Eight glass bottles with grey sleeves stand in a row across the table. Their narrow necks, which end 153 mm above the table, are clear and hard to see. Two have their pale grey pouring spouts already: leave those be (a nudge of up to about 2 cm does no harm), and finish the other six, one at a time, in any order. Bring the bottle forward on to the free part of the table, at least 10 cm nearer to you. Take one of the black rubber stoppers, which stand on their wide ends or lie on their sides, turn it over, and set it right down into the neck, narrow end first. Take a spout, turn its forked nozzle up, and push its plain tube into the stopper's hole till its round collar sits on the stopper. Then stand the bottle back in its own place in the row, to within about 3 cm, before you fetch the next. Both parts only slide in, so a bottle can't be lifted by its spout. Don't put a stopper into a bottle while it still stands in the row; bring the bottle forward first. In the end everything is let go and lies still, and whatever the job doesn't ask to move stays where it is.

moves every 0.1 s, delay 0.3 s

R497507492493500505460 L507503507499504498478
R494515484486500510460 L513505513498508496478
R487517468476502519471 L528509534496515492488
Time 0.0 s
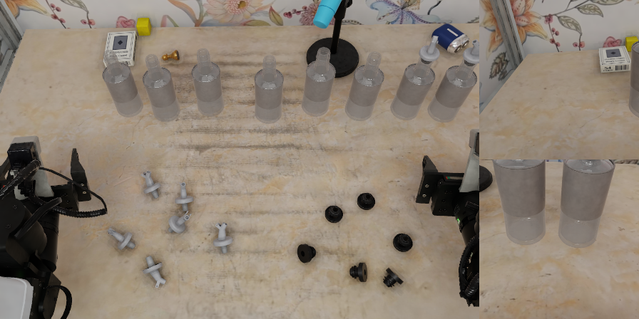C558 R582656344512532594599494490092 L413646345479510597597517519092

R481517455469505527492 L541511553495522488500
R477516447462509531500 L548510565495525486500
R474520443456512532500 L548510566494525486500
R474521439451516530500 L536506549495518489500
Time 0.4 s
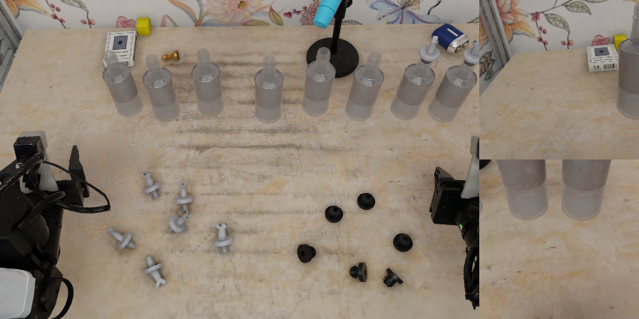C558 R581659340510542590599500489049 L415647348484512598598515514070

R475519435450520527500 L524503534497512493500
R476510434452524521500 L514504515497507495500
R477503434454527517500 L508506507498504497500
R478500436455530511500 L506505504498503497500
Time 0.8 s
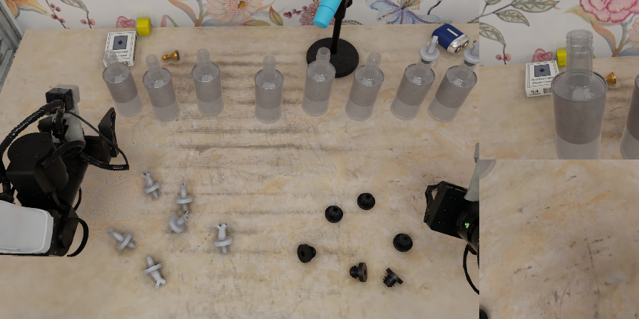C558 R573658328499572569593526475045 L429647370509515598599504491070

R480500437455532506500 L505503504499502498500
R481499442459530500500 L504502504
R483496448463528496500 L504501504
R488496463474520495500 L503501503
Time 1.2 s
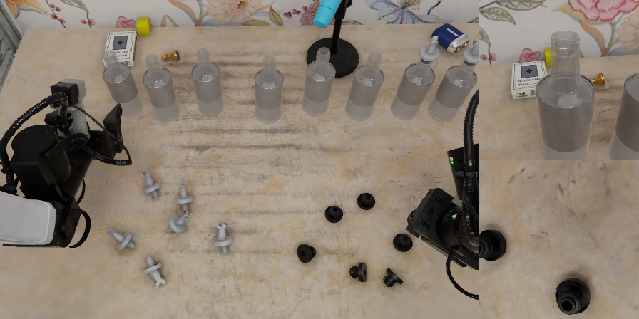C558 R562658314493593536580527446045 L431648372512517598599502487070

R492495477483512495500 L502500502
R498495485491507496500
R501495490495504497500
R503495492496503498500
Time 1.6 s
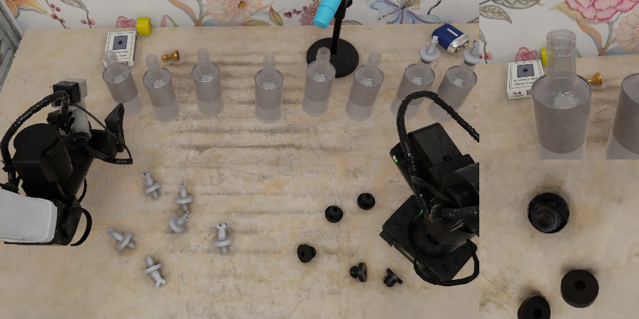C558 R554658304497600506566507426045 L432649372514517598599501486070

R503495493497502498500
R503495494497502498500
R502495495498501499500
R502496496
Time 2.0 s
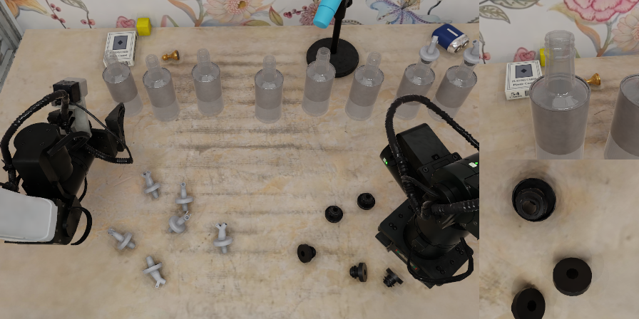C558 R553658302498600502564503423045 L432649373514517598599500486070

R502498496
R501498497
hold
hold
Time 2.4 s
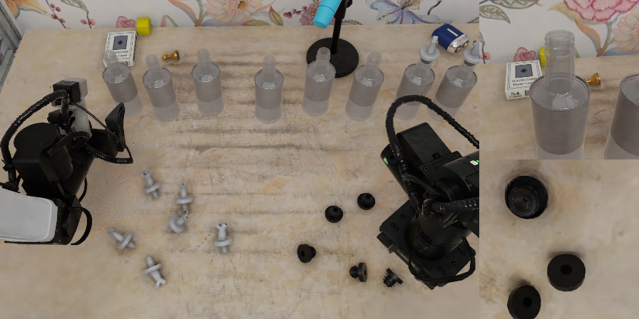C558 R554657301499600500563501422045 L432649373514517598599500486070

R499499501
R499499502
R500499502
R500499502
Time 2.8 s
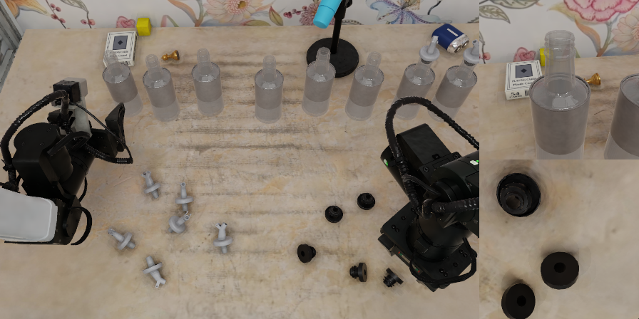C558 R554657300500600499563499422045 L432649373514517598599500486070

hold
hold
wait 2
R499501504 L501506503500505500500
R498502507502499500500 L502513507500509500500
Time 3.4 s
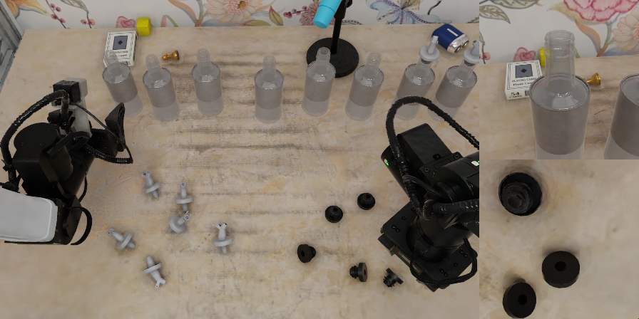C558 R554657301499600500563500422045 L432649373514517598599500486070

R497512508503499501500 L503517519499509500500
R496523509503499501500 L500515529500507501500
R498535505 L504504537502504501500
R500542501 L505500538
R502541499498500499500 L506499532
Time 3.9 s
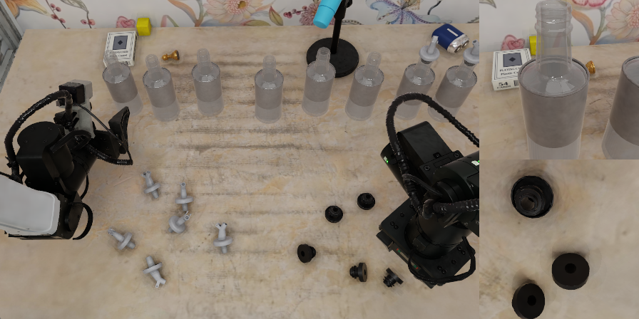C558 R553657303498600503563503422045 L433654376520520596598499480070

R502536498498500499500 L506500527
R502526497498499498500 L506502517499500501500
R503520494497499498500 L504504511
R503514495497499498500 L501506504
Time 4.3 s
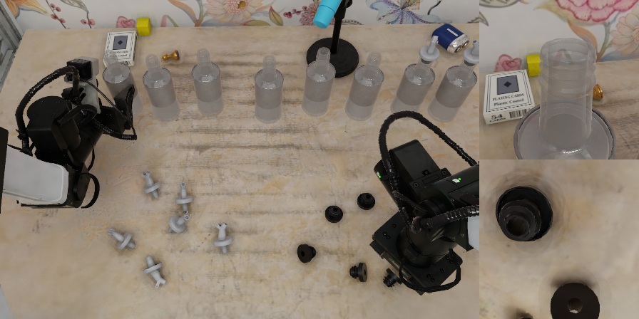C558 R553666302498600503563503422045 L433654388522516596598499478070

R504512494497500498500 L499504502
R504510494496500498500 L499503500
R505510493496500498500 L499502500
R505510492496499498500
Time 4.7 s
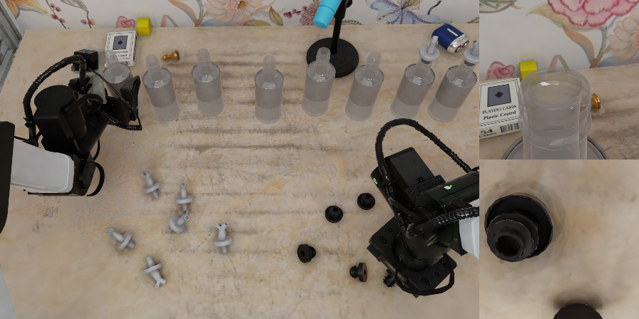C558 R553671303498600503563504422045 L436653393523517596597499476070

R504509492496499498500
R503508493497499498463 L500501500500500501464
R502505496498499499463 L500501500500500501464
R501502498499499499481 L500501500500500501481
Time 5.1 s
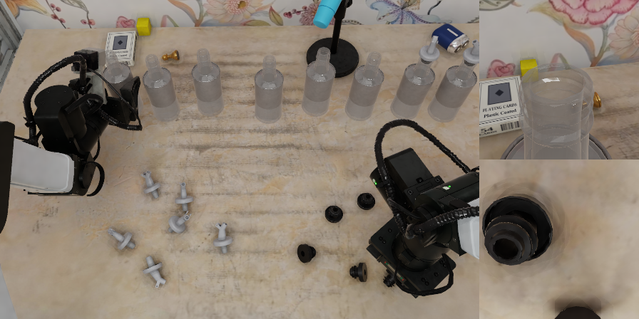C558 R553672302498600502563503422045 L436654393523517596597499477070

R501501500500499499482 L501501500500500501482
R500500500500500500482 L501501500500500501482
L500501500500500500482
hold
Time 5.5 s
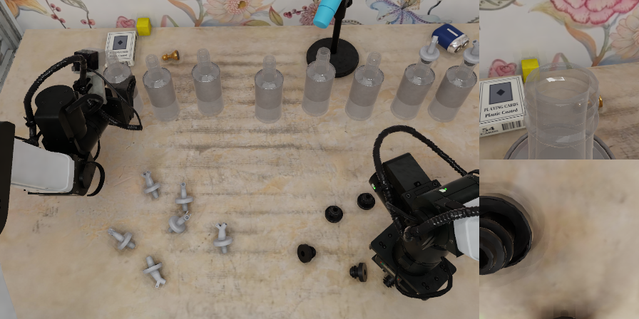C558 R553673301499600500563500422027 L435654393523517596597500477053

hold
R501489495498498500490 L500483501503501500490
R502478490496496500490 L501465502507501500490
R495459498498487505490 L502456486509503500490
R485443510502479512490 L502448469511504501490
R474442525510469519490 L515453444511511501490
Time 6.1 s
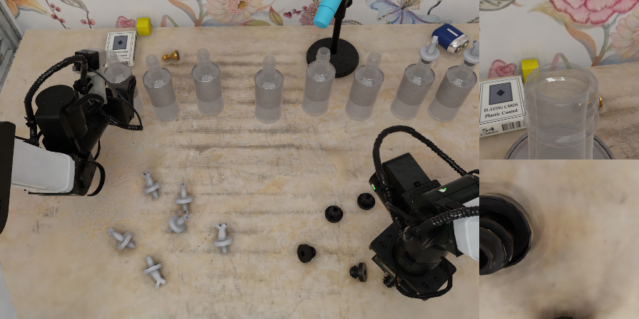C558 R554673300500600498564499423027 L436654393523517596597500477053

R470451532514462523490 L529458429511518501490
R469461533518458523490 L552469432509526500490
R467464538522457524490 L568477441508530500490
R465463541527456523490 L584475455509534499490
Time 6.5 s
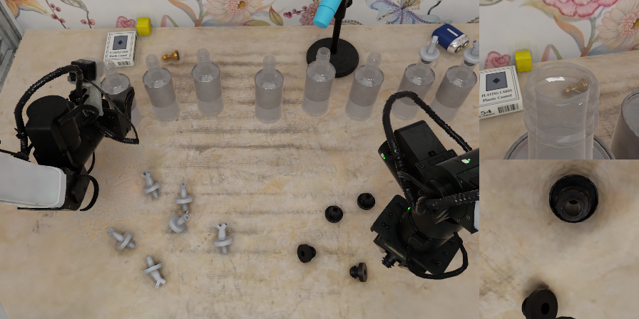C558 R549659306490599504577510438027 L437652382526520594596500473053

R463461544531456522490 L589476458508536498490
R464461543533457520490 L590483464505536498490
R465461541534458519490 L589488468503535498490
R467460540536459517490 L589487478503533498490
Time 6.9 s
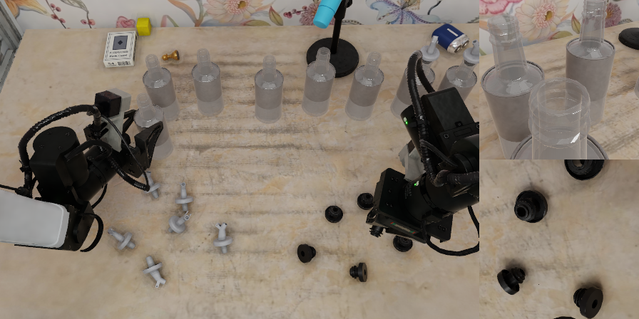C558 R543650316469594513591534475027 L457650364551520584585501447053

R467459539538460516490 L588491487502532499490
R468457538541461515490 L572496495502526499490
R468456537542462515490 L557498498502521498490
R469456536544464514490 L532503499502512498490
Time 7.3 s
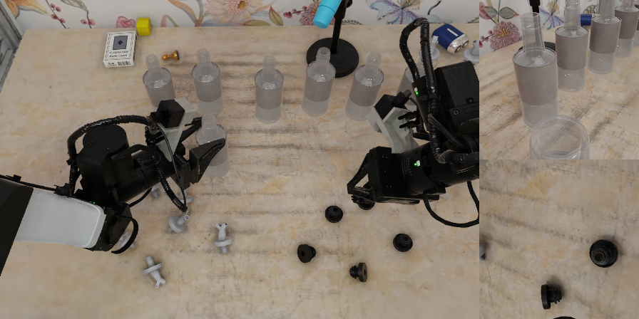C558 R536643326450584522586547521027 L486647355578516561561502421053

R470455535545465513490 L515508498502507498490
R471455534546466512490 L503512497499503500490
R472454533547467511490 L501517496497502501490
R474457531544471510490 L499522495493501503490
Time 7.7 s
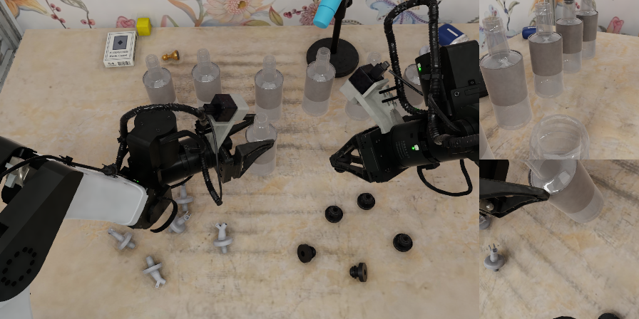C558 R529637336434570528568539562027 L504647355588513545545504411053

R477460527541474510490 L498526495491501504490
R483471517528482508490 L498526495491501504490
R489480508515487506490 L498526495491501504490
R494483503508492505490 L498526494491501504490
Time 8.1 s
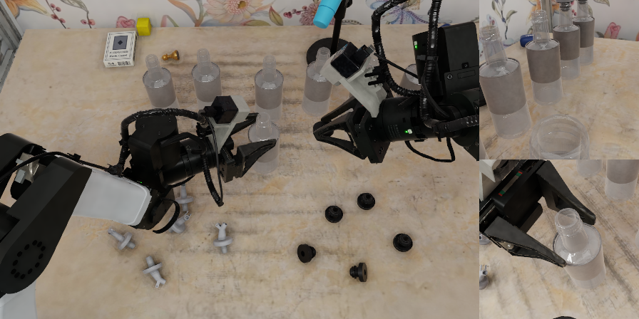C558 R524631344424557530547517587027 L505647355589510544544506410053

R495484502505494505490 L498526494491500504490
R496485501504496505490 L497526494490500504490
R497485501503497505490 L497526494491500504490
R497486502503497505490 L497525494491500504490
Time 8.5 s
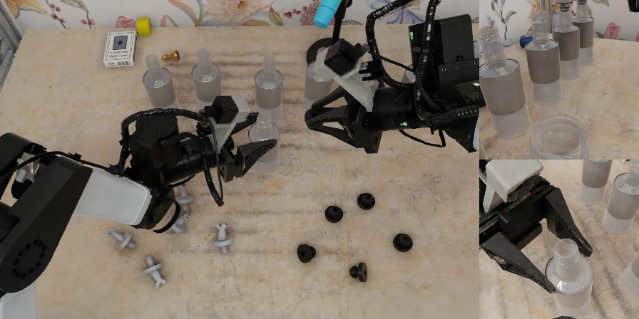C558 R521628347419550530535501594027 L505647356589510544543506410053

R497486502503497505490 L497525494491500504490
R497487502503497504490 L497524495491500504490
R497489502503498503490 L497524495491500504490
R498494502 L498524494491500504490
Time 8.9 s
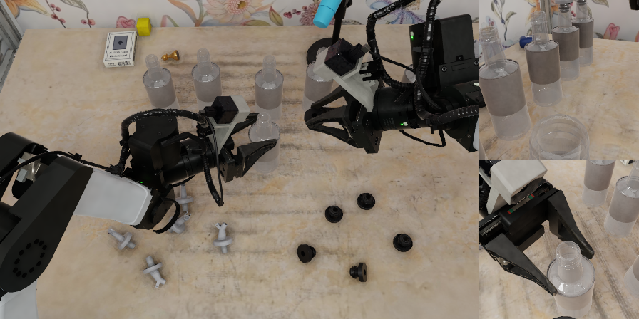C558 R520628347418549529534501594027 L505647356589510544543506410053

L497524495491500504490
L497524495491500504490
L497524495491500504490
L497524495491500504490
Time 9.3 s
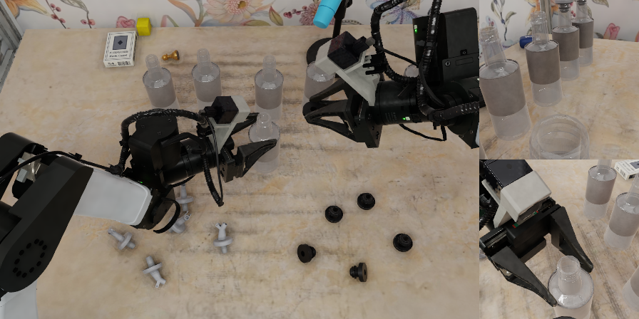C558 R519624348416546528531499595027 L505647356589510544543506410053

L497524495491500504490
R500500500 L500500500500500500490
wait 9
L500501500500500500533
L500501500500500500533
L500497500501500499524
L501477502507500496500
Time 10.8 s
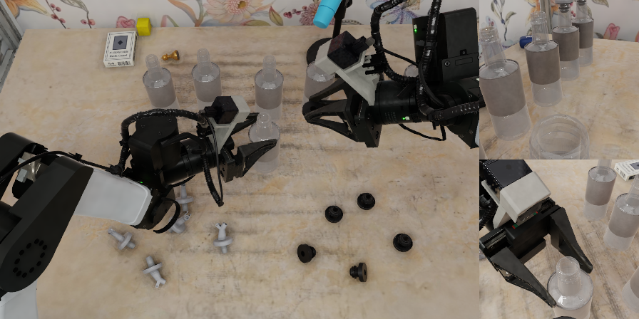C558 R519625348415546528531499595027 L505648355589511544543506410057

L502467504510500495500
L502468504510500495500
L496465499511501495500
L490465494510502495500
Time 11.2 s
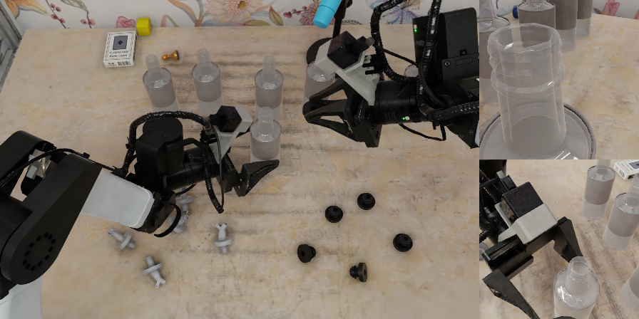C558 R520625348416546528531499595027 L504656354589519542543500410084

L475472484508503496500
L461482476505504498500
L452496473503502500500
L452503471
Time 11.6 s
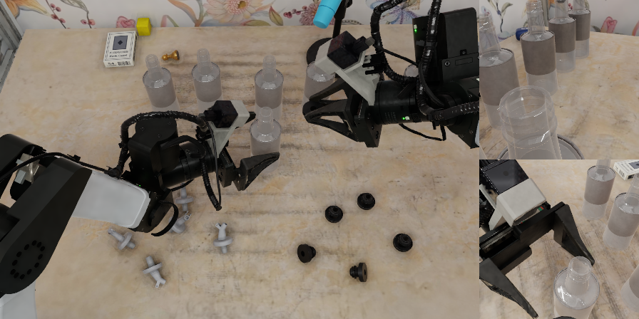C558 R520625348416546528531499595027 L503648353590512543543505410084

L465507476501502500500
L475509483500501500500
L488502490
L495498494
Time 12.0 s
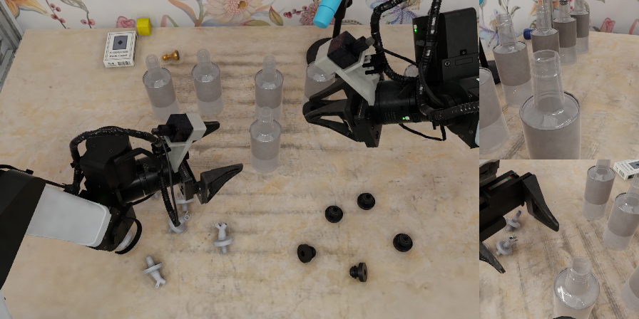C558 R520625348416546528531499595027 L488647347589511544544505410084

L498496496
L499497497
L499498497
L498499498
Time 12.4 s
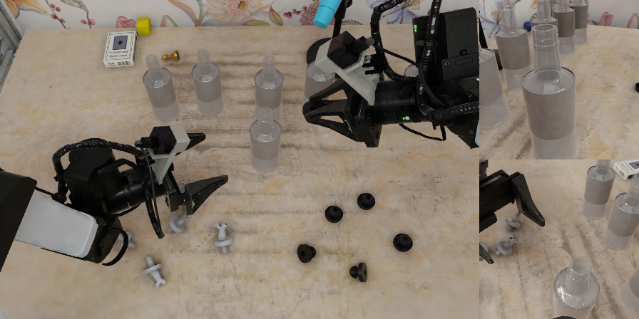C558 R520625348416546528531499595027 L483649344589511544544505410084

L498499498
hold
hold
hold
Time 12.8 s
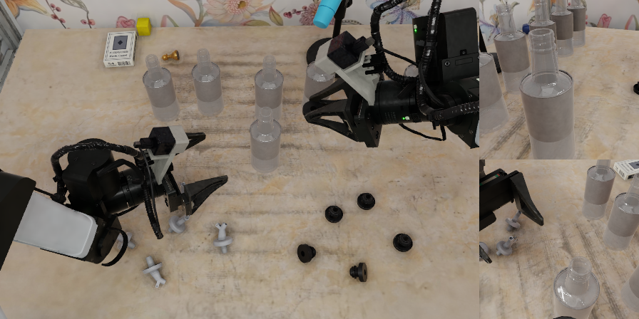C558 R520625348416546528531499595027 L483649344589511544543505410084

hold
hold
R494497508503501501490 L503496504499500498490
R488494516505503502490 L506492509499499495490
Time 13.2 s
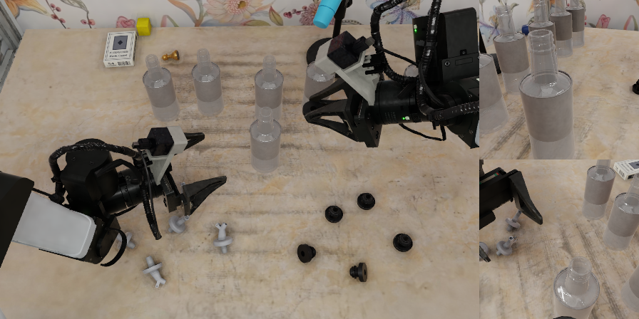C558 R520625348416546528531499595027 L483648343590510543543506410084

R472493528508503504490 L515485518499499492495
R457495536509503504490 L522480526499500488500
R459505531506502503490 L523487525498500490500
R470511523502502502490 L518497519496500493500
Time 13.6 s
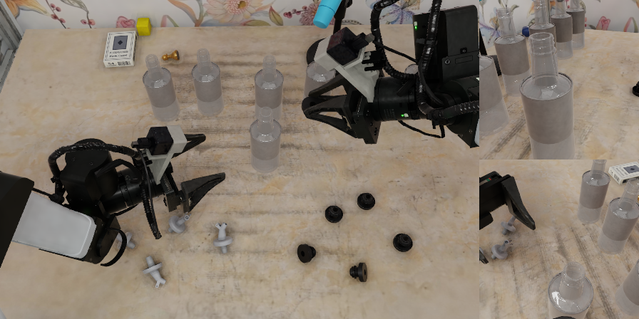C558 R518623350416544531533496594027 L483647344590509543543506410075

R484517513499501500490 L510503512495499496500
R489521507497500499490 L506504509496499497500
R493522504496500499490 L504506508496498498500
R495521503496500499490 L504508507496498499500
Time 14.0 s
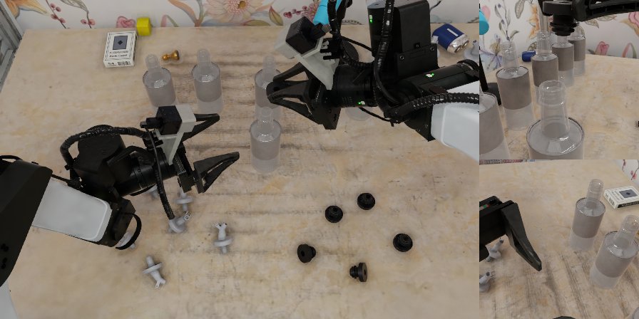C558 R506623356414540532531492595027 L489641349591500541541504409075

R495517502497500499490 L504508507496498499500
R496514502 L504508507496499499500
R497513502 L503507505497499500500
R497512502 L501504503
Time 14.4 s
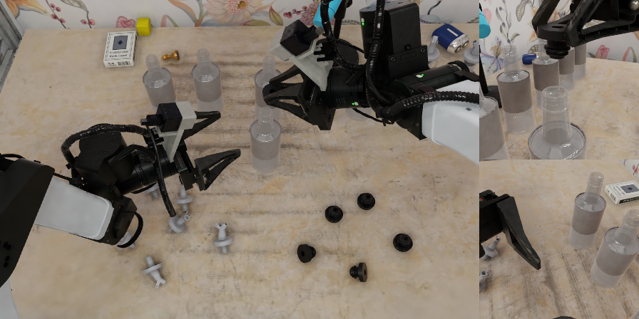C558 R505626358415541531532493595027 L489641350591499542542503409075

R497513502
R497513502
R498511502
R499508501
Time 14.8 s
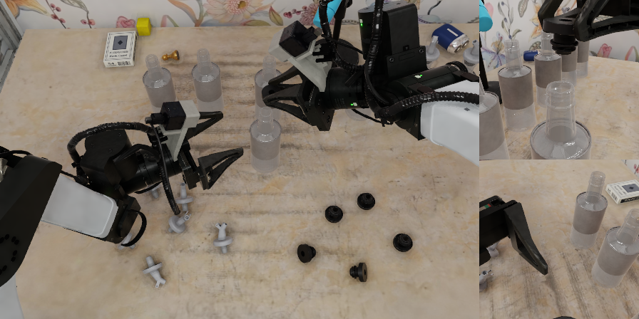C558 R505626358415542531531493595027 L490642351591500542542501409075

R500504500
hold
R500502499
R500503499
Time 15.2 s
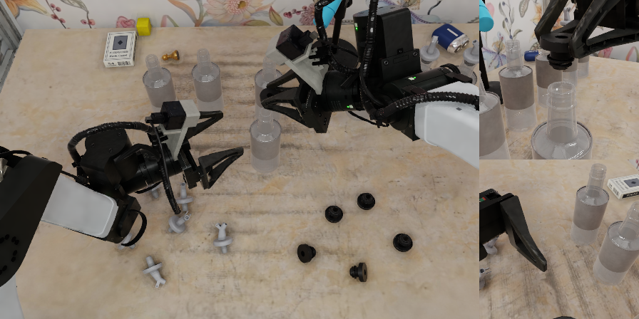C558 R504629358415542531532495595027 L490642351590500543543501410075

R500503499
R501502499
hold
hold
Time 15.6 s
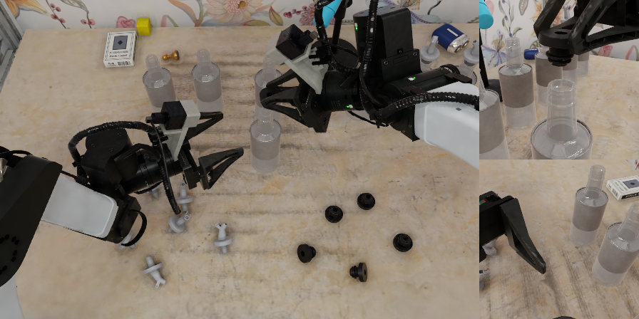C558 R504629358415542531532494595027 L490643351590501543543500410075

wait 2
R499503499
R497505498499499500490
R496506498
R495505498499499500490
R496503498
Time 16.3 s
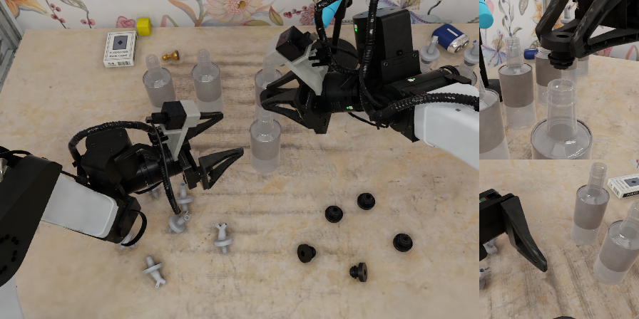C558 R504629358415543531532495595027 L490643351590501543543500410075

R498501499
hold
hold
hold
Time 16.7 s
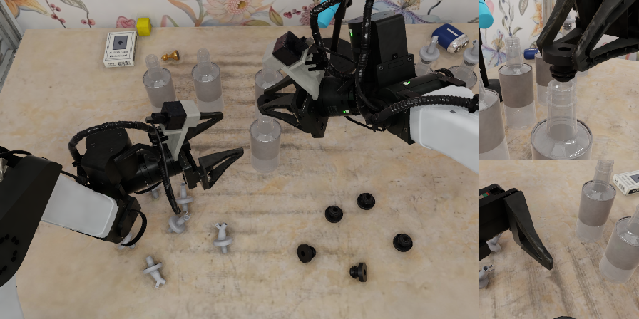C558 R503631357415543529531496595027 L490643351590501543543500410075

R499501501499500500490
R499504501
R499510501498500499490
R499514501497500499490
R499515501496500499490
R499514500496500499490
R499508500
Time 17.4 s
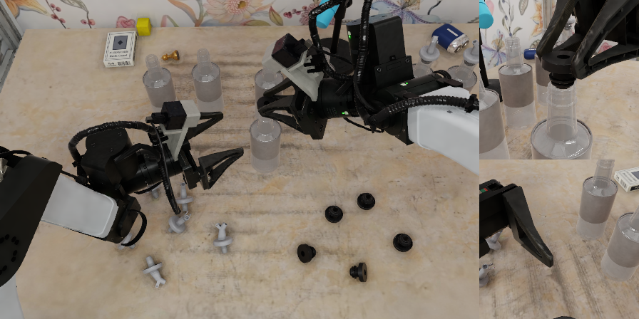C558 R503633358415544529531497595027 L490643351590501543543500410075

R500504499
R500503499
R500503499
R500502499
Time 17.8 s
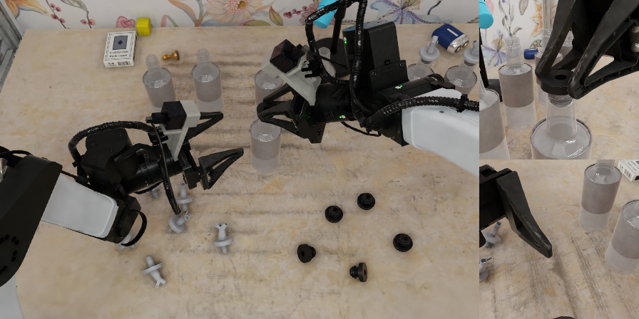C558 R503637358415546528531500595027 L490643351590501543543500410075

R500503499
R500503499
R500503499
R500502499
R500502499
R500502499
R500502499
R500502499
R500502499499500499529 L493498502500498499500
R500502499499500499529 L486498504500497499500
R500502499500500499522 L463496509500491499500
R500497500 L442495514500486500500
R507490497501499500500 L422494518500481500500
R513487493 L416490518501479499500
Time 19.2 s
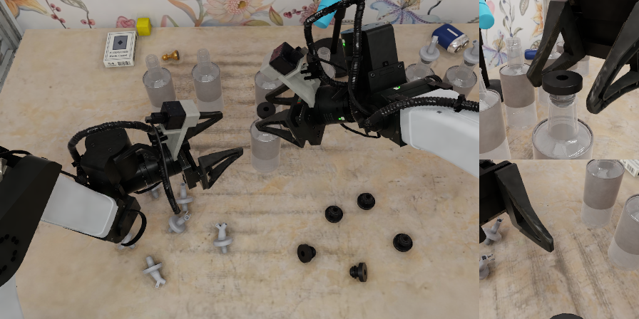C558 R503639358416547526531502595055 L489643352590501544544500410075

R522481488498500498500 L415490517500479499500
R527473484497501497500 L415492516500480500500
R512465478493504493500 L421491515500481500500
R492464471489505488500 L426492514500482499500
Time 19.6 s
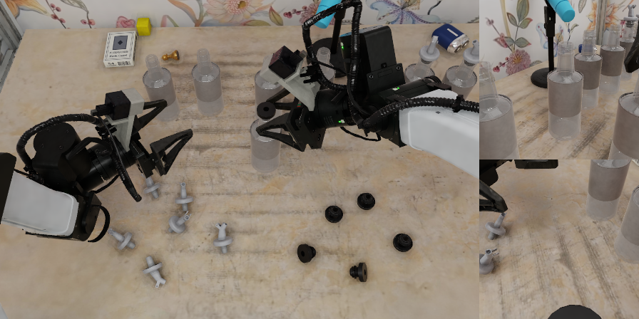C558 R504640356416549524531505595055 L464642360578501563563500422075

R465467464488506483493 L448492510500488500500
R447472456487507479493 L464491508501492500500
R442487452489508477495 L483494504500497500500
R443502457491509476500 L493496501
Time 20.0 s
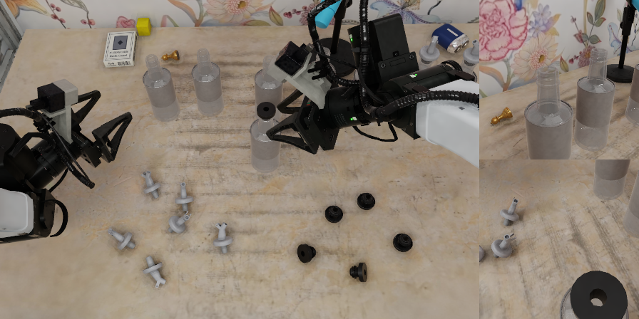C558 R507636352421556523534511593055 L441641366563501578578500437075

R448527465493511475500 L498497500
R450542469495512475500 L499497499
R454550471499511477500 L499496499
R453548474503510481500 L499496499
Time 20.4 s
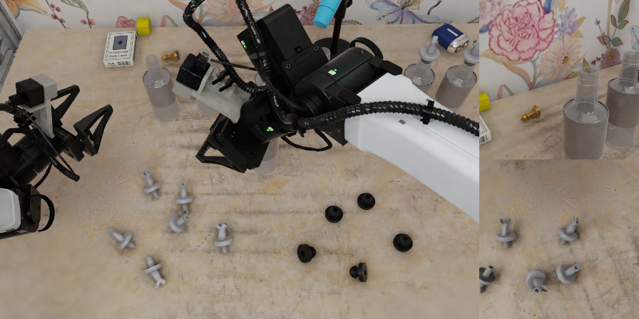C558 R480628334434573515535513593048 L432640369557501582582500443075

R457545479505508485500 L499496499
R460543482506506488500 L499495500
R472531490506504492500 L498495500
R481518495505503496500 L498497500
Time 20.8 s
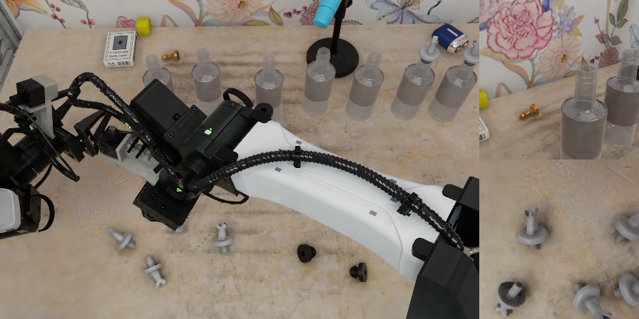C558 R460646320454588513540508591048 L432640369557501582582499443075

R491502503504503499500
R495492509504503502500
R497489511504503502500
R498491509503502502500
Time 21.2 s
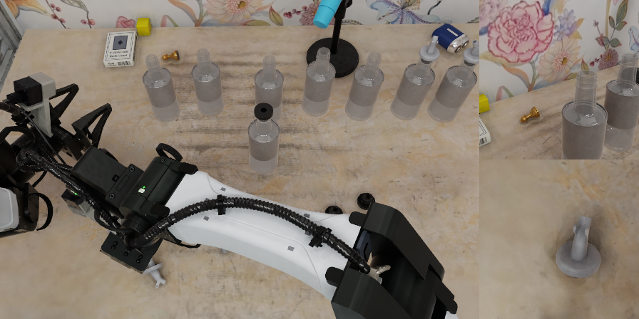C558 R450660312463592514540502592048 L432639369557500582582500443075

R497491509503502502500
R497491509503502502500
R497491508502502502500
R499495506
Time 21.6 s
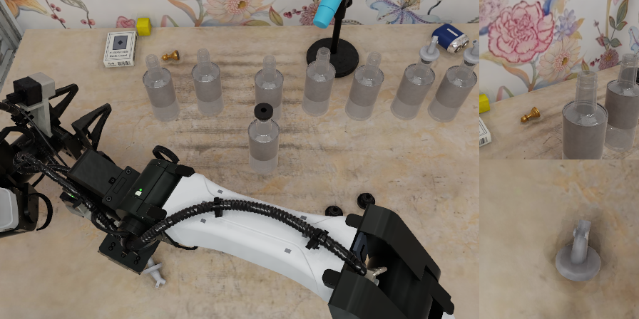C558 R450660312464592515541501591048 L432639369557500582582500443075

R501499504
R502502502
R502502501
R501502500
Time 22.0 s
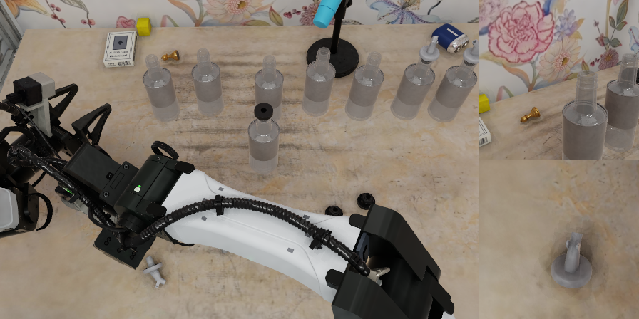C558 R449657314462591518542500591048 L432639369557500582582500443075

R501502499
R501502499
R501502499
R501502499
R501502499
hold
R501502499
R501502499
R499502501500502500500
R498502502500505500500
R493510505501505500500
R487518506501503501500
R483525507
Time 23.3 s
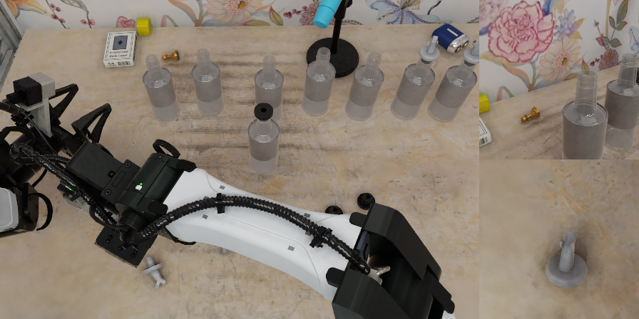C558 R449658314462591518543500590048 L432639369557500582582500443075

R479526508502500503500
R479520508502500504500
R479514508503500504500
R482504506503500505500
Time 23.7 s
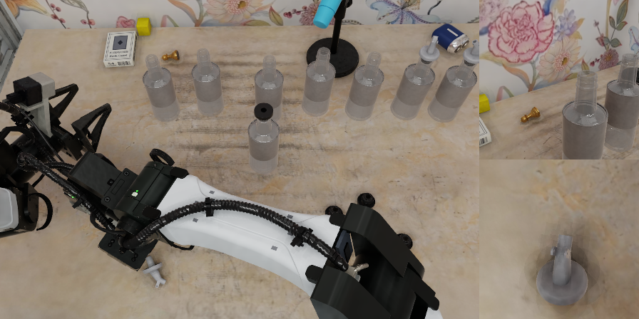C558 R449665315465592518546500589048 L432639369557500582582500443075

R485498505503500505500
R488496503502500504500
R490496502502500503500
R491496502502500503500
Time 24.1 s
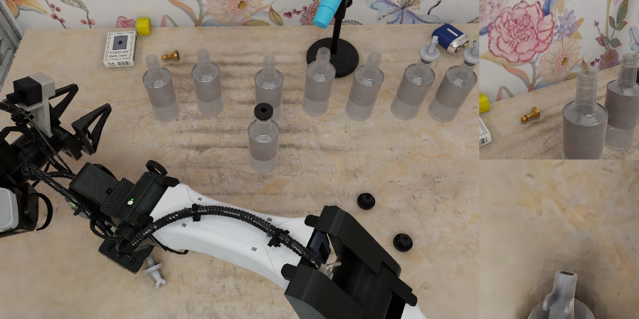C558 R446674317466592518546500589048 L432639369557500582582500443075

R492496501502499502500
R492496501502499502500
R492496501502499502500
R494496501502500502463
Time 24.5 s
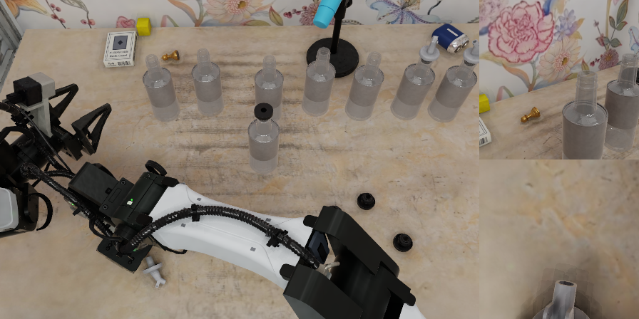C558 R445674317465592518547500588048 L432639369557500582582500443075

R496496501501500502463
R497497501501500501480
R498497501501500501481
R498497500500500501481
